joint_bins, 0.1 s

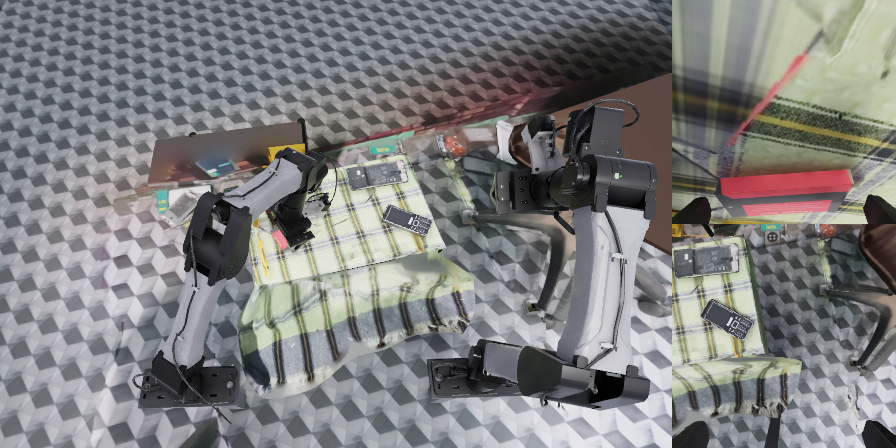R joints -12 75 99 -84 -7 -12, 274 -346 327, 50 2 -87, 3 -100 -1, 92. L joints -32 139 114 -80 -6 25, 355 115 21, -15 24 -96, -85 -53 0, 92. Camera -103 -17 950, 46 0 -89, -3 -100 -2

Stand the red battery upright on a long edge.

128 128 128 128 128 128 255 128 128 128 128 128 128 255
